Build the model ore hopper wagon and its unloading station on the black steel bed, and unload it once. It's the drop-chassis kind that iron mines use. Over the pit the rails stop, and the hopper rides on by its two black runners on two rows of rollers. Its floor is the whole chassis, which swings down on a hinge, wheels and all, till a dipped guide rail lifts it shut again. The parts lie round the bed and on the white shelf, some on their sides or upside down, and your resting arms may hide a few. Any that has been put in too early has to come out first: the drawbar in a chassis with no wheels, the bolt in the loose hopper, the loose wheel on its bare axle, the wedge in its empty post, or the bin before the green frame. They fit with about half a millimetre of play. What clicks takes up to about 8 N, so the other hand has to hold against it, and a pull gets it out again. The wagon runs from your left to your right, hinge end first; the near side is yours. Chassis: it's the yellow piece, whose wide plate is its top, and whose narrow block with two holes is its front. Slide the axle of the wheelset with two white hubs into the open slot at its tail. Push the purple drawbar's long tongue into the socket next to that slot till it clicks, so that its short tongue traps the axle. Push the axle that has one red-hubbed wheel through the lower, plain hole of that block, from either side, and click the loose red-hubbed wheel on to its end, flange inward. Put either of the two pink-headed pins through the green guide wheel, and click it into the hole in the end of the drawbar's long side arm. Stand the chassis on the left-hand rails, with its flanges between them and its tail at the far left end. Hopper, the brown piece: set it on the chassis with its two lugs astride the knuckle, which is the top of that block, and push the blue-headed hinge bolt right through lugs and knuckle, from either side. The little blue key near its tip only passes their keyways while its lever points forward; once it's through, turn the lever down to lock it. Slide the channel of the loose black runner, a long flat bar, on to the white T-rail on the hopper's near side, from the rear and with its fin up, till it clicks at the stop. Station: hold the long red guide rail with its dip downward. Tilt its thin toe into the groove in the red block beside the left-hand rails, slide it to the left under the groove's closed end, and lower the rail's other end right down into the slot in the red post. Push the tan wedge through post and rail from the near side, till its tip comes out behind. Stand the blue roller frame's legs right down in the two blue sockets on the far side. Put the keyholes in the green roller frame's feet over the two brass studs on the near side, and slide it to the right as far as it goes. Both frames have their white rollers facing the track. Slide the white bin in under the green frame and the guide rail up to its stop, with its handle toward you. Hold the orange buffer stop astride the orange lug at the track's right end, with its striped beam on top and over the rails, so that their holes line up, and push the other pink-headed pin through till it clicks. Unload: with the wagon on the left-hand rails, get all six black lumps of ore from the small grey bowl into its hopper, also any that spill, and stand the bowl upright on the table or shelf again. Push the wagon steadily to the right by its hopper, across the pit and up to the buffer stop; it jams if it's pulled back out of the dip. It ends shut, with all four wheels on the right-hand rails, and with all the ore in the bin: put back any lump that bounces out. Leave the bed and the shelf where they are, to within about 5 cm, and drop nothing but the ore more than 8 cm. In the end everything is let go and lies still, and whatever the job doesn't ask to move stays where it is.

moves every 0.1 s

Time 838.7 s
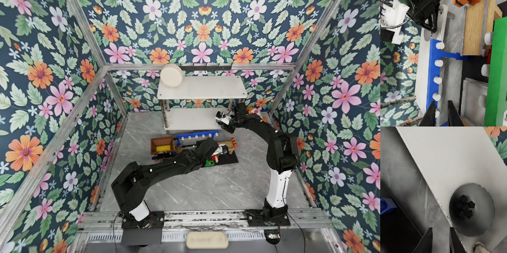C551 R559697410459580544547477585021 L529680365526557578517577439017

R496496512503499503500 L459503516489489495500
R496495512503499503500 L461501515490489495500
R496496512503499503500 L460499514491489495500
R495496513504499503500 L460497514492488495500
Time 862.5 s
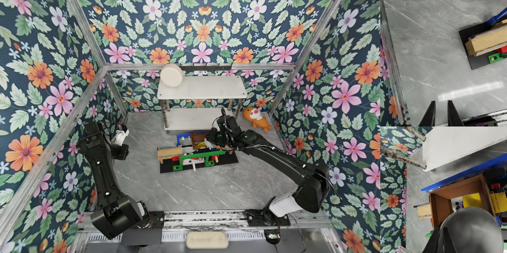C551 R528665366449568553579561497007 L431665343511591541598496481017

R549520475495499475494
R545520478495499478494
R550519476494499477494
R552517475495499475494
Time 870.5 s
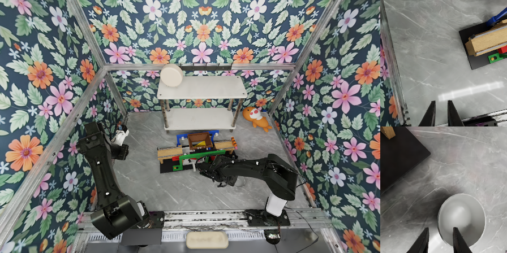C551 R565713333549581531576476440030 L431665343511591541598496481017

R498498499
R498498499
R498498499
R498498499
hold
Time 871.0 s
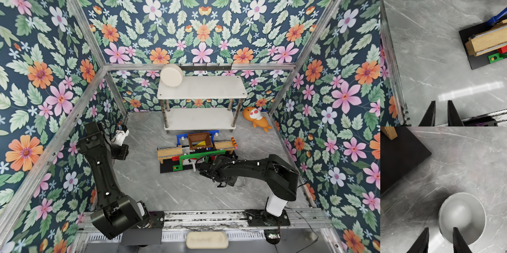C551 R564712333548582531577478440030 L431665343511591541598496481017

hold
hold
hold
R508492504499493502500 L511500510503502501483
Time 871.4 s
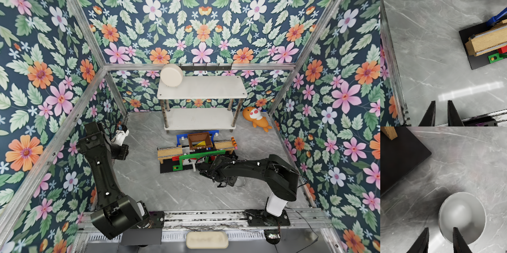C551 R564712333548582532577478440030 L431665343511590541598496481010

R516484508498486503500 L521500520506505501483
R520480509498482504500 L533501525507509501500
R520482511498480503500 L537500525507510501500
R516489511497481501500 L533499521507508501500
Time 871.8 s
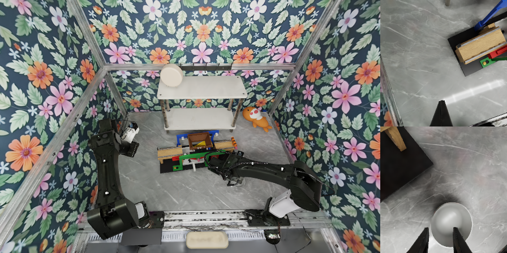C551 R570704334537585537586484451030 L442667349517589542595496469000

R514492511497480499500 L533499519507508500500
R513492511497481500500 L535500519507509500500
R512492510498481501500 L536499519507510500500
R511491510498481502500 L538500519506511500500
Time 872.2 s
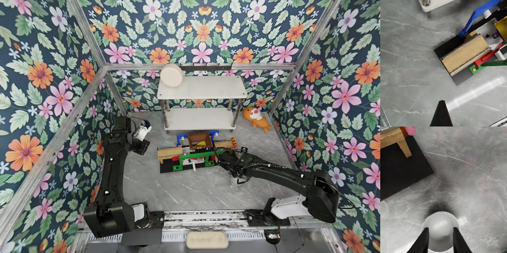C551 R575699337529587541592486464030 L454668354524587544590497457000

R510492510498481502500 L538502519505511499500
R508493510498481501500 L538504519504511499500
R508493510498481501500 L539506519504511499500
R507492511498480502500 L540505519505512499500
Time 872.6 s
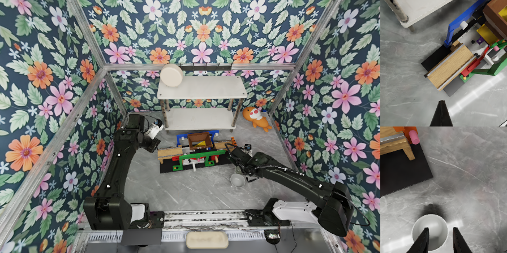C551 R580694338521588542597487478030 L467670358531586541583497444000

R507492511498481502500 L539504518505512499500
R506492511498480503500 L540504518504512499500
R505491511498480503500 L542504518504513498500
R503491512499480504500 L541501518505512498500
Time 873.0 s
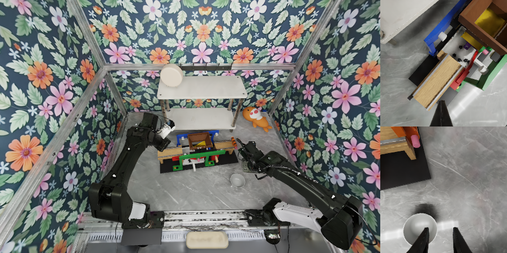C551 R585691339514590541599489492030 L479675361537586536574496432000

R502488514500479504500 L542498519506513497500
R502484516501478505500 L544494520507514497500
R501482517502480505500 L542492520508513497500
R501480517503479506500 L539492520508512496500
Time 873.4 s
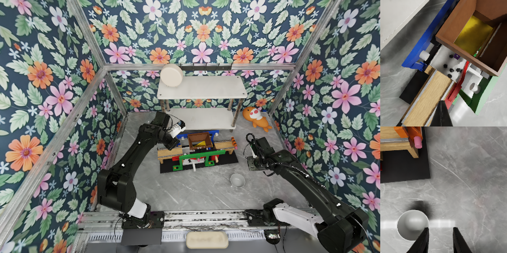C551 R589688341505592539600492506030 L491678365541586531565496424000

R500481516503479506500 L534492518508510496500
R501482515503480505500 L530491518508509497500
R497484514503483504500 L525490515507508497500
R496485513503484504500 L517492510505506497500
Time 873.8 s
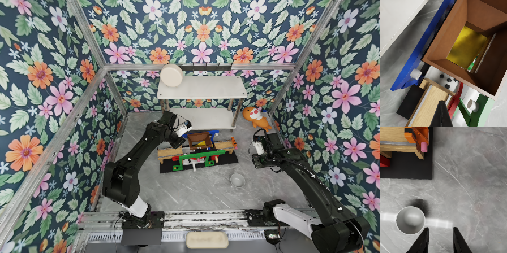C551 R592684342496592538598496519030 L497680368544585530560497420000

R497487513503485504500 L511494506504504498500
R500489513503487504500 L509497503503504498500
R499490513503488503500 L508499502502504498500
R498490514503489503500 L508502500501504499500
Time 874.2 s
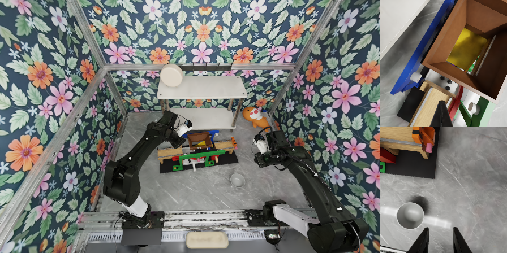C551 R593682342491593537596499527030 L498680368544585530559498419000

R498489514504489503500 L507505499500503499500
R500489515504490503500 L507507497500503499500
R499491513504492503500 L506506497500503499500
R497493513504493503500 L506504498500503499500
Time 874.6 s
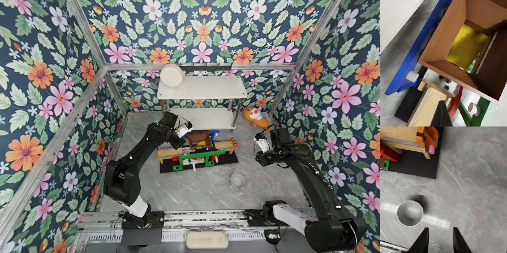C551 R594680343488593535595500532030 L498682368544585529559497419000

R496495512504495502500 L507500500501503499500
R496495513504496502500 L507500500501503499500
R497495513505497502500 L507499500501503499500
R497495514505497502500 L506499500501503499500
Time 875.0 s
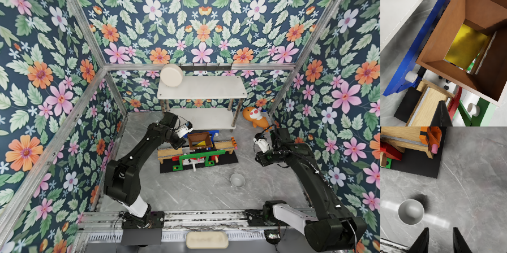C551 R594680343486593535594501535030 L498682368544585528558497419000

R498495513505498502500 L505499501501502499500
R498495511505498501500 L504498501
R499496508504499501500 L503498501
R499497505 L502498501
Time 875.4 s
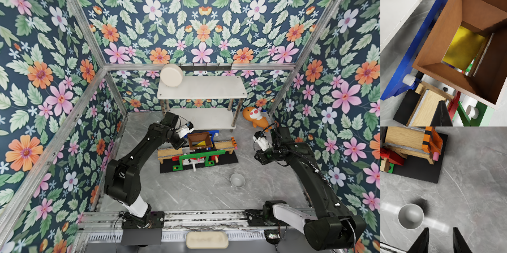C551 R593679346484591538593501536030 L499682368545585528557497418000

R500498502
hold
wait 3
L503499501
L507499502
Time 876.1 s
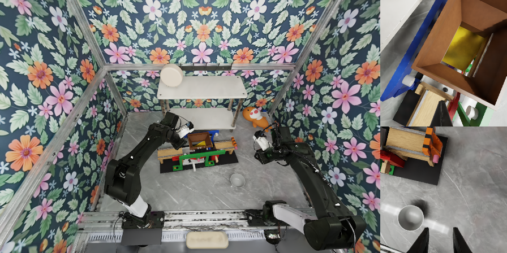C551 R593679346484591539593501537030 L500683367545585528557497418000

L510499503
L511497505501500500500
L510495506
L507494506502498499500
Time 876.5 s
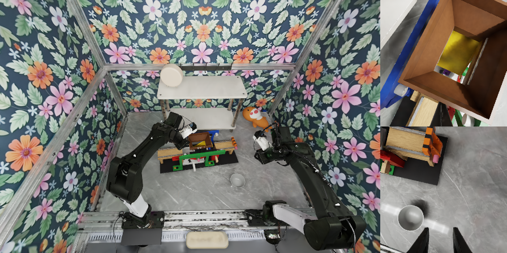C551 R593679346484591539593501537030 L503683367546585526554496416000

L506495505502497500500
L505495505501497500500
L508496506501497500500
L509496506501497500500
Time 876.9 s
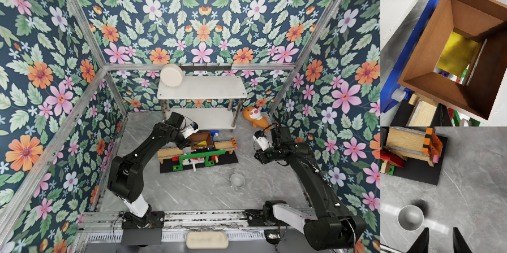C551 R593679346484591539593501537030 L506683368546585526554496416000

L510495506502497500500
L510495506502497500500
L510495507502496500500
L510495507502496500500
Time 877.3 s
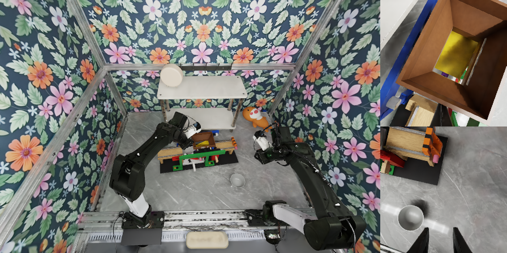C551 R593679346484591539593501537030 L509683368546585526554496416000

L510495507502496500500
L510495507502497500500
L510494508501497500500
L511494508501497500500
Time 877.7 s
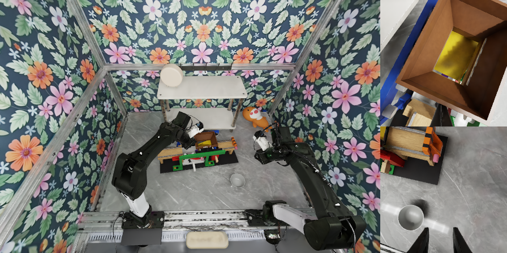C551 R593679346484591538593501537030 L512683369546585526554496416000

L510494507502496500500
L510495505501496500500
L510495505501497500500
L511495506501497500500
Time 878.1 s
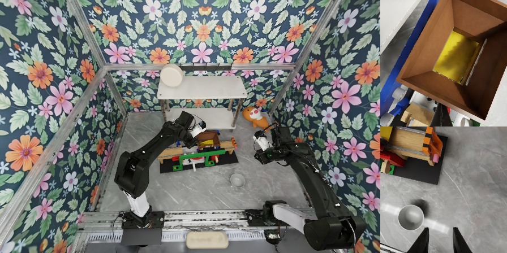C551 R593679346484591538593501537030 L516683370546585526554497416000

L511495506502497500500
L510495505501497500500
L511495505501497500500
L511495506501497499500
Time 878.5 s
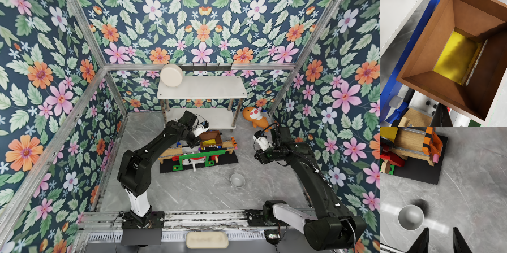C551 R593679346484591538593501537030 L519683370546585526554497416000

L511495505501497500500
L511495505501497500500
L512495505501497500500
L513496504501497500500
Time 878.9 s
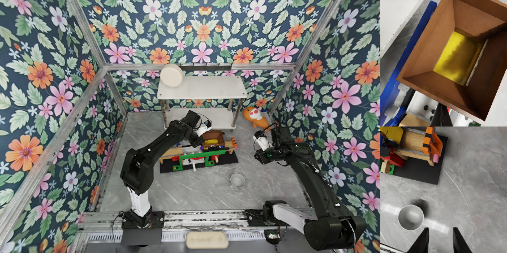C551 R593679346484591538593501537030 L522683371546585526554497416000

L513496505501497500500
L513496505501497500500
L514496505501497500500
L513496504501497500500
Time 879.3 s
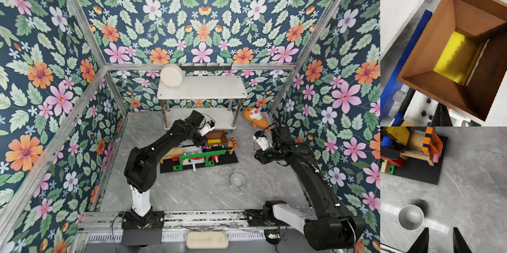C551 R593679346484591538593501537030 L527683372546585526554497416000

L513495505501497500500
L513495505501497500500
L513495505501496500500
L513496504501496500500
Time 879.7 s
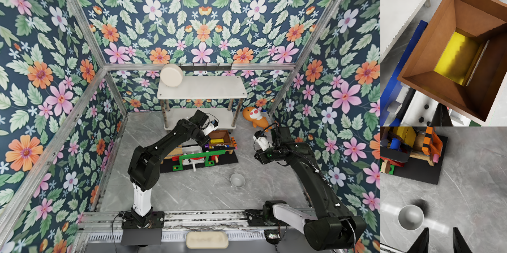C551 R593679346484591538593501537030 L531683372546585527554497416000

L513496504500497500500
L513496505500497500500
L510496505501497500500
L507496504501496500500
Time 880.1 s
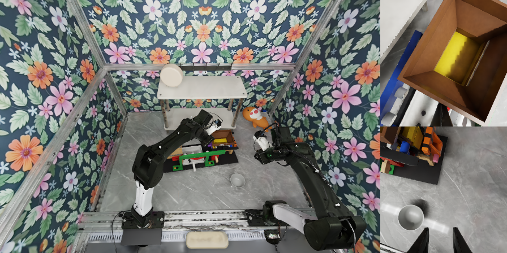C551 R593679346484591538593501537030 L535683373546585526554497416000

L505496503501496501500
L506496504501497500500
L507496504501497500500
L506496504501497500500
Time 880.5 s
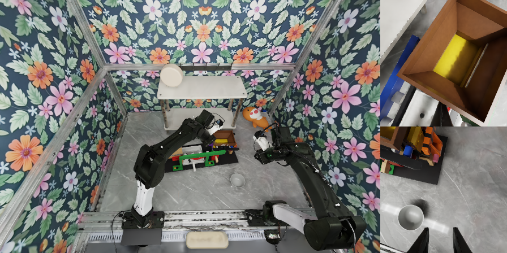C551 R593679346484591538593501536030 L538683373546584527554497416000

L505497504500496501500
L505497504501497501500
L503497503501497501500
L501497503501497501500
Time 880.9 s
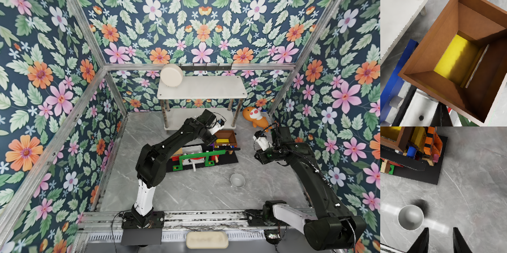C551 R593679346484591538593501536030 L539683374546585527554497416000

L496497503500496500500
L493497503500496500500
L490497503501496500500
L491497503501497500500
L489497501501497500500
L487496501501497500500
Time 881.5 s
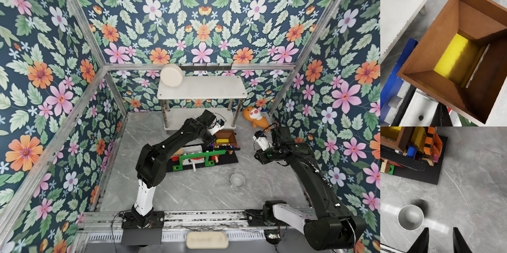C551 R593679346484591538593501536030 L539684373546585526554497416000

L485495500501497500500
L487491501501497500500
L490488500502498499500
L492486500503498499500
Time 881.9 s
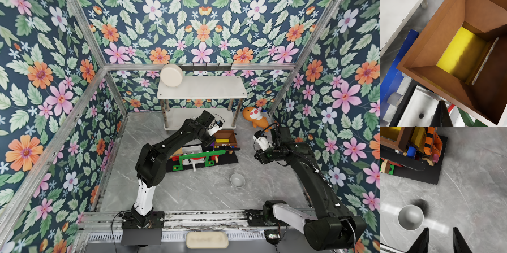C551 R593679346484591538593501536030 L537686374544586526555496417000

L492486500503498499500
L492486500503498499500
L492486500503498499500
L493488500502498499500
L495493501
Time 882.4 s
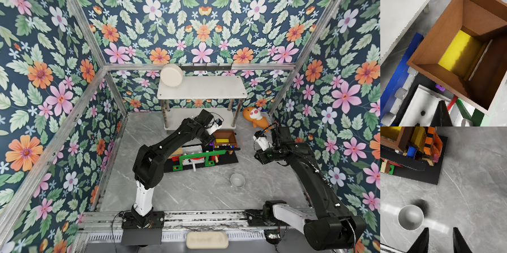C551 R593679346484591538593501536030 L536682373546584528556497417000

L497500501
L498505500
L499505500
L499504501
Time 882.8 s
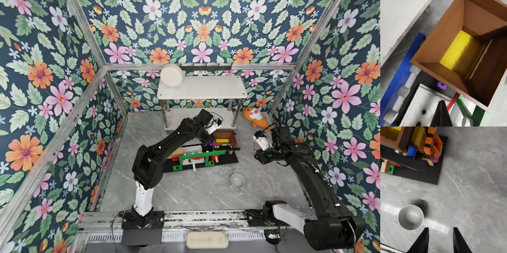C551 R593679346484591538593501536030 L535681373545584528556498417000

L500502501
L500502500
L500502500
L500502500
L500502500
L500502500
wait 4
R496494513501507500492 L492495491496501505500
R491487526502515500492 L482489482492502510500
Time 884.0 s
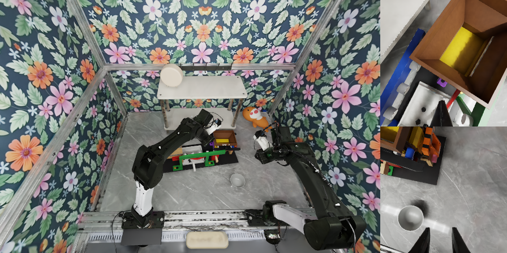C551 R593678347485591539594501533025 L534681372543586527557497418000

R492487525502514499495 L484488484493502509500
R488487530503514501500 L476493485495503510500
R487488532504516501500 L467502484496504512500
R481485539505517502500 L459503484498504514500
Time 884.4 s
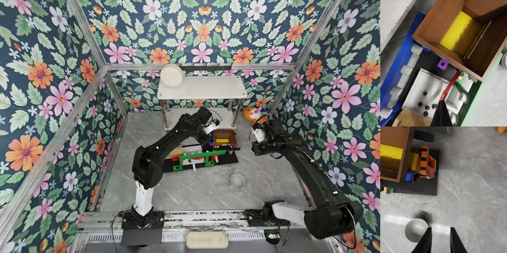C551 R589674355491590542598501521023 L528679369536591521557497418000

R475488542507517503500 L456499483499505513500
R475491542508518504500 L455496480500505513500
R474493542509518504500 L456494479500505512500
R482494533508514503500 L468495483500505509500
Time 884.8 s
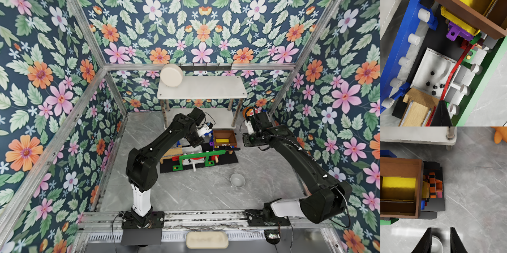C551 R580672366494588546600503507023 L516679365526595519555502417000

R478499526505508503500 L466498483499505509540
R476503519503504503500 L465501483499504510540
R471506517501500502500 L462502481498504510535
R477505514 L471499484499504508511
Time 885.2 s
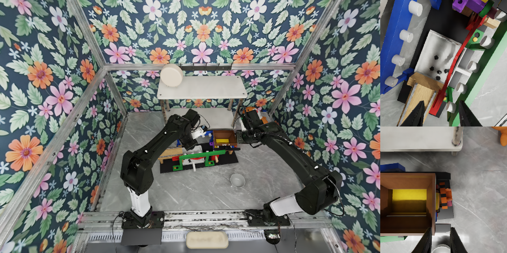C551 R573674370494588547600505504023 L507680362518597517554505416046

R487502511 L476497486500504506506
R494498508503500501500 L479499487500503505500
R496497507503500500500 L479500487499503505500
R496497507503500500500 L480499488499502505500
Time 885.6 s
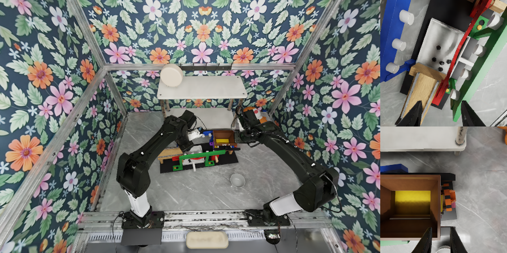C551 R572674371493588546600506504023 L502681360514598517553507415049

R496497507 L483498489499502504500
R496497506 L484499489499502503500
R497499504 L485499489499502503500
R498501502 L485499489499502502500
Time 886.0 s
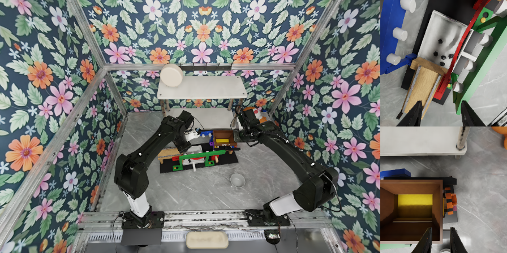C551 R571673372493587549600506504023 L498681359512598516553507416049

L487499489
L489499490
L493498491
L495498492
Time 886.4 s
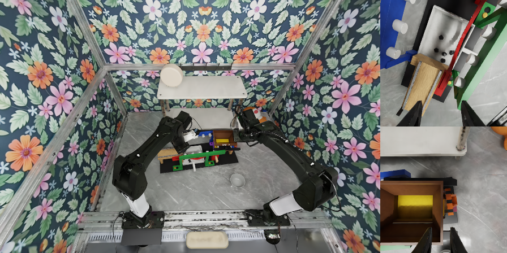C551 R570674372493587549600505504023 L496681358512598516553507416049

L496498493
L496498493
L496498493
L497498493
L497499495
